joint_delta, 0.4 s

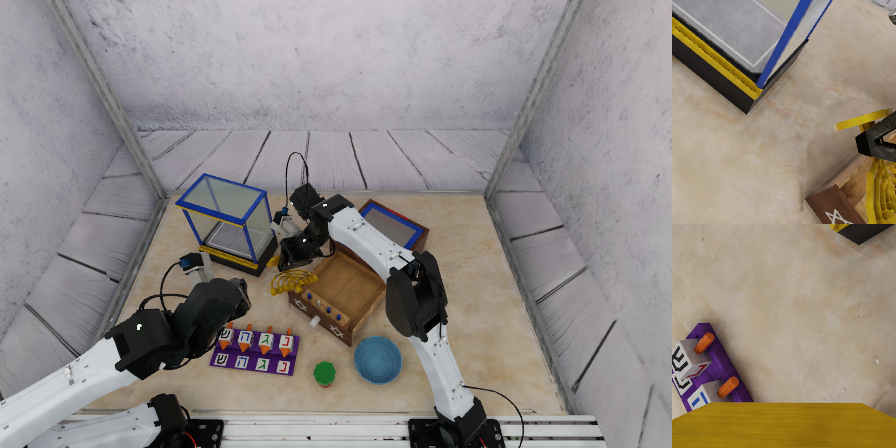R joints 38 130 123 -63 -33 6, 348 87 144, -11 61 -78, 58 -60 -55, 13. L joints -52 51 52 -47 -39 -60, 231 177 236, 83 -4 -56, 20 -91 36, 59. Camera -141 -46 879, 65 0 -76, 0 -100 0

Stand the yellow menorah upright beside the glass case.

R515474398772388999487 L500500500500500500501
